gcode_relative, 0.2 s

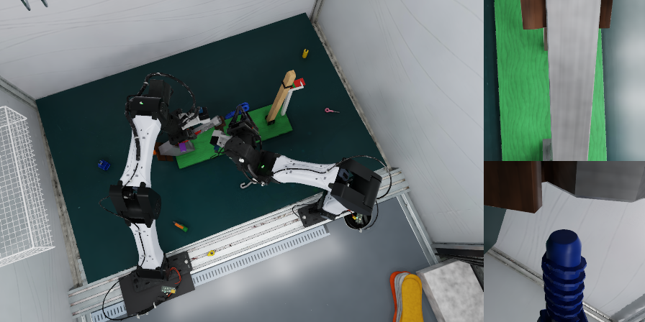R 368 -120 211, 95 -27 -17, 28 44 85, 27. L 380 54 137, -13 -42 -90, -99 6 12, 28. Camera 9 12 1093, 23 -8 -97, -34 -94 0

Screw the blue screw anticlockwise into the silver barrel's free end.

T1 G91 G1 X0.2 Y0.1 Z-0.5 A-0.1 B0.0 C-0.3 S0.0
T2 G91 G1 X0.0 Y0.0 Z0.0 A0.0 B0.0 C0.0 S0.0
